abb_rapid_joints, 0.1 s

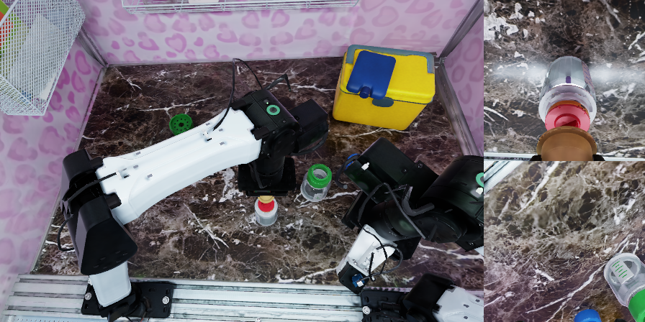R joints 44 61 59 -79 0 -100, 127 -180 176, 11 11 -99, 58 80 15, 51. L joints -56 114 104 -82 0 -56, 210 -5 146, -3 2 -100, 1 -100 -2, 30. Camera -4 -8 699, 46 9 -88, 4 -100 -8
T_ROB_R: MoveAbsJ [44.5,60.7,59.1,-78.7,0.1,-99.8], vmax, fine, tool0;
T_ROB_R: g_MoveTo 51.1;
T_ROB_L: MoveAbsJ [-55.7,114.0,104.4,-81.5,0.2,-56.5], vmax, fine, tool0;
T_ROB_L: g_MoveTo 29.5;

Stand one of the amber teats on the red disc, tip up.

T_ROB_L: MoveAbsJ [-56.5,113.2,102.0,-79.5,0.3,-57.3], vmax, fine, tool0;
T_ROB_L: g_MoveTo 24.3;
